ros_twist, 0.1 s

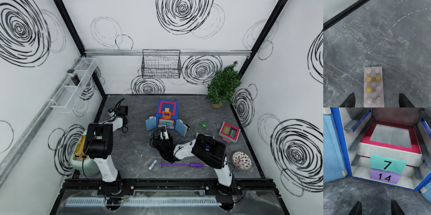R 332 30 52, 93 2 -36, 6 -99 9, 37. L 418 384 49, 42 49 -77, 76 -65 0, 52. Camera -126 52 888, 64 0 -77, 0 -100 1

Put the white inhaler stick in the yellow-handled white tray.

right_twist: {linear: {x: -0.125, y: 0.031, z: -0.019}, angular: {x: -0.66, y: 0.24, z: 0.88}}
right_gripper: {position: 0.036}
left_twist: {linear: {x: 0.000, y: 0.000, z: 0.000}, angular: {x: 0.00, y: 0.00, z: 0.00}}
left_gripper: {position: 0.052}
